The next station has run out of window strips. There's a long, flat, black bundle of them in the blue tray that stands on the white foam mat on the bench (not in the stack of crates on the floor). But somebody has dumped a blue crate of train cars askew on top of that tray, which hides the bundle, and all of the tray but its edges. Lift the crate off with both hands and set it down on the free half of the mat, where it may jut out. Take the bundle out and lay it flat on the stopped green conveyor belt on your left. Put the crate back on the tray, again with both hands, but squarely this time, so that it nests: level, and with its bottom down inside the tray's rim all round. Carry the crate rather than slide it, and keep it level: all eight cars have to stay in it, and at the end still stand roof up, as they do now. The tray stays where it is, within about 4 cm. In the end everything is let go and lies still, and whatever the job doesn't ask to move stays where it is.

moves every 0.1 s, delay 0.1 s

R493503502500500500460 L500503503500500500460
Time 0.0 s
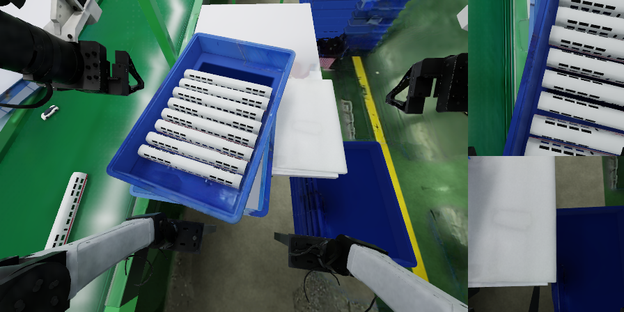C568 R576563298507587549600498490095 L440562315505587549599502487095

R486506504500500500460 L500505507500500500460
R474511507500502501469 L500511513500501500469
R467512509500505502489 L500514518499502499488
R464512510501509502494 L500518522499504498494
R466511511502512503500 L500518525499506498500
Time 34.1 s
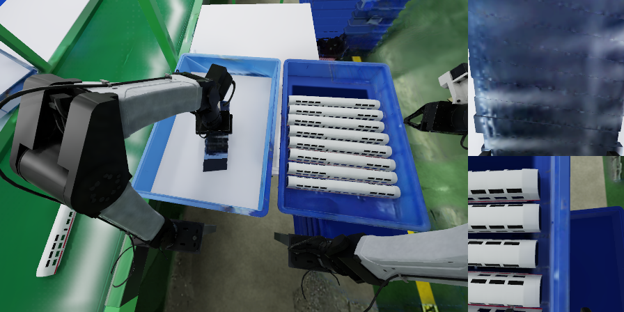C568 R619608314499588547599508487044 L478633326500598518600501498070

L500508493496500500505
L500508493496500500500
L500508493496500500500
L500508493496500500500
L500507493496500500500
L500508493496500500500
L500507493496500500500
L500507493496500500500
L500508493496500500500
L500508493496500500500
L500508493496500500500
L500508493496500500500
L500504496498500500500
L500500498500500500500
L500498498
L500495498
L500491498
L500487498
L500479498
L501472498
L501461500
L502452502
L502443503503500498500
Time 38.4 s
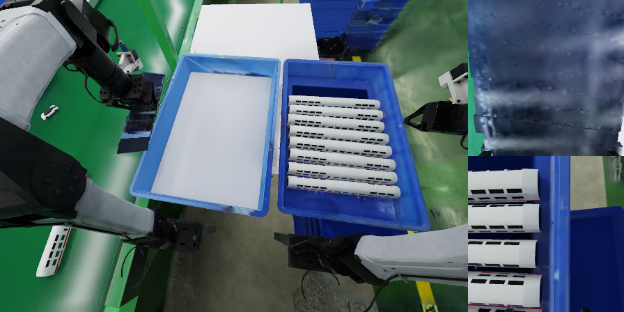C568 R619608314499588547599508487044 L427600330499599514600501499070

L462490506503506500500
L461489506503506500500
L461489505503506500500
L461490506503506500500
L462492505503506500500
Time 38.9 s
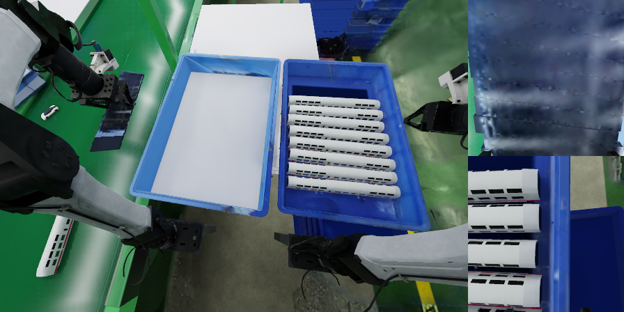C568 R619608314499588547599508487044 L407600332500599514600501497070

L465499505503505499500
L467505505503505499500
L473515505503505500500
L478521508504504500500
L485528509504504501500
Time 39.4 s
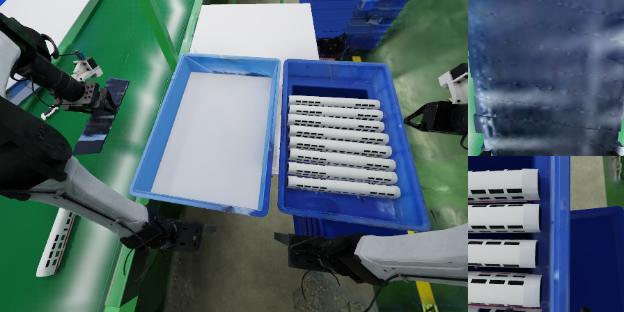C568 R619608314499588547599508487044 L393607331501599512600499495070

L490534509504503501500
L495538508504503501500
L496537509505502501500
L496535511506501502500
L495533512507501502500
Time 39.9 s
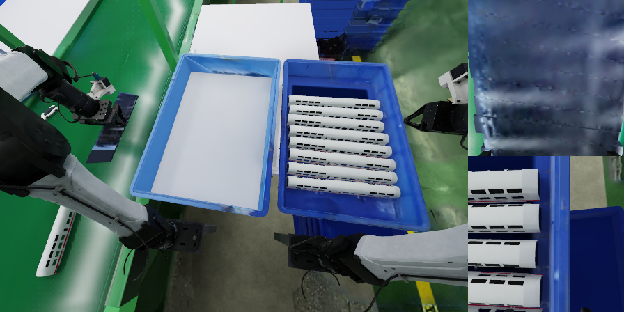C568 R619608314499588547599508487044 L391625330503599511600498493070

L495521512507501502500
L495516512506501502500
L495513512506500502500
L497514510505500501500
L499514507504500501500
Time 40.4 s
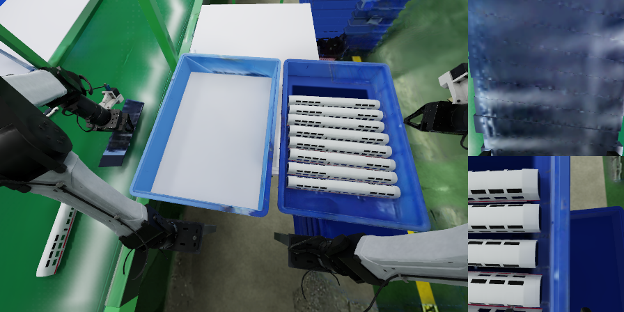C568 R619608314499588547599508487044 L391635331501599513600500492070

L499511507504500500500
L499507508504500501500
L498505508504500500500
L499502507503500500500
L500503506
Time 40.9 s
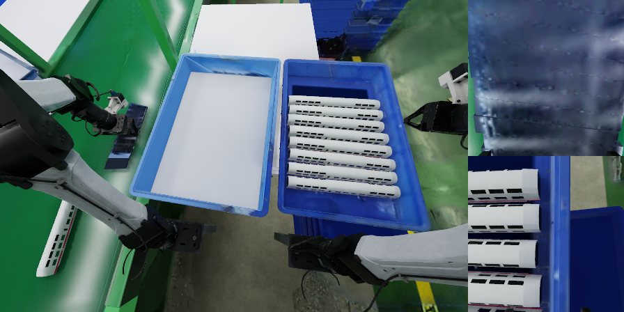C568 R619608314499588547599508487044 L391640331501599514600500492070

L500503505
L501505504
L501504503
L502502502
L502501501
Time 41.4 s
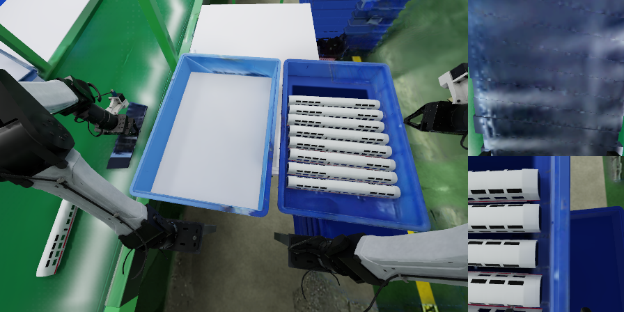C568 R619608314499588547599508487044 L390641333500599516600501492070

L502501501
L502501500
L502501500
L502501500
L502501500
L502501500
L502501500
L502501500
L502501500
L502501500
L502499500500500499525
L502498500500500499525
L501490499500500500515
L499483499
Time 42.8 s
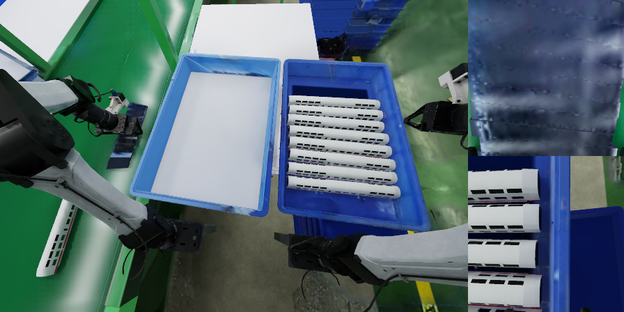C568 R619608314499588547599508487044 L391641333502599517600499492093

L499469499
L499455499
L497441501
L494432504503500504500
L496428503503500504500
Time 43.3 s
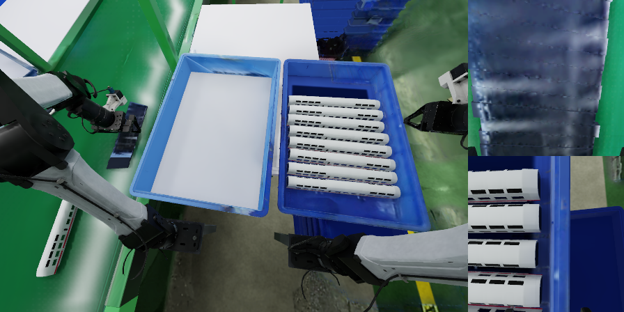C568 R619608314499588547599508487044 L391633333505599514600496492094

L498429501502500504500
L504432498501500503500
L510434495501500503500
L519437493502500503500
L526440494502500503500
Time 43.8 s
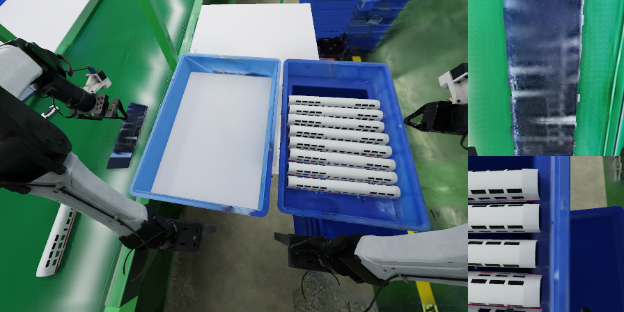C568 R619608314499588547599508487044 L392615334504599515600497492094

L535447495503500503500
L539454496504499503500
L541463495506498502500
L543472493506498502500
L542479494506498501500
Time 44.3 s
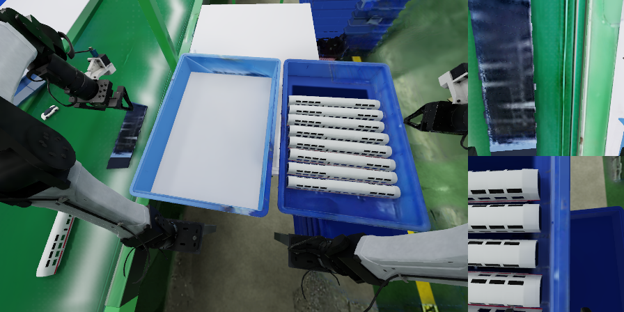C568 R619608314499588547599508487044 L408605332506598516599496490094

L541481499508498502500
L540481502510497502500
L539480503511497503500
L539479504512497503500
L538479505512497502500
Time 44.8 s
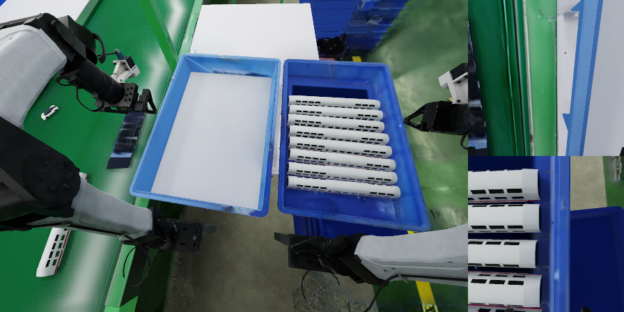C568 R619608314499588547599508487044 L427605329509598519599494488094

L538480505512496502500
L537481505511496502500
L537481505511496502500
L536481505512495502500
L536481505512495502500
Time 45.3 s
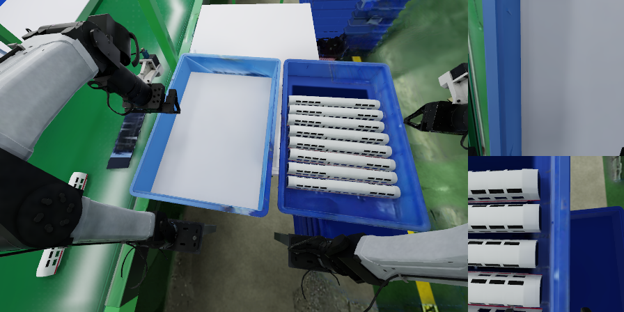C568 R619608314499588547599508487044 L444604328511597523599492486094

L536481505513495502500
L535481506513495502500
L535481506513494502500
L535480507513494501500
L535480508513494501500
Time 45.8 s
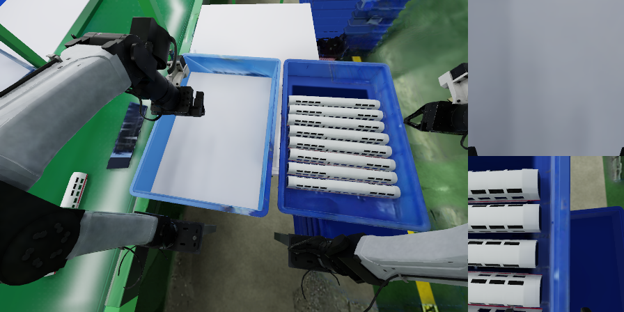C568 R619608314499588547599508487044 L463605327513595528598491484094

L535480508514494500500
L536479508514494500500
L536480508514494500500
L537480509513494500500
L537481510513494500500
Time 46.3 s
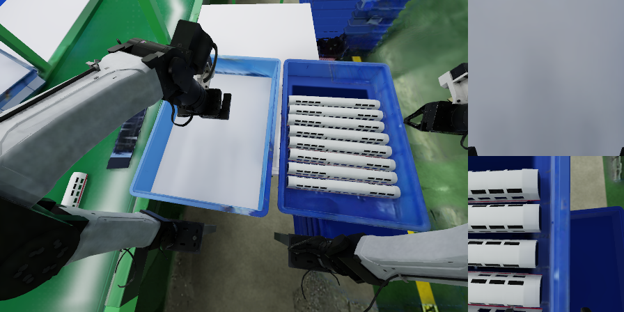C568 R619608314499588547599508487044 L482604325514593534598491482094

L538482512512494500500
L539479514512493499500
L541476516512493498500
L541475515512493498500
L541477514511494499500
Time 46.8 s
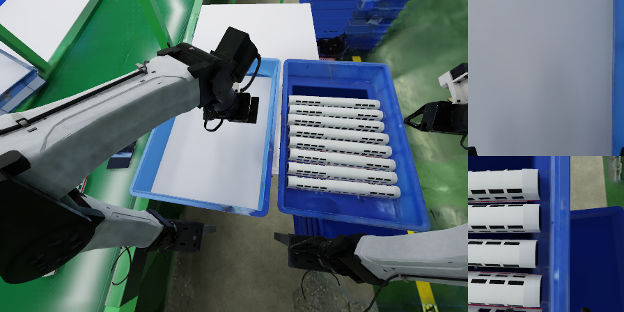C568 R619608314499588547599508487044 L497605323514592536598492482094

L541478512510494499500
L541478511509494499500
L540479509508494500500
L539480508508494500500
L538483507507494501500
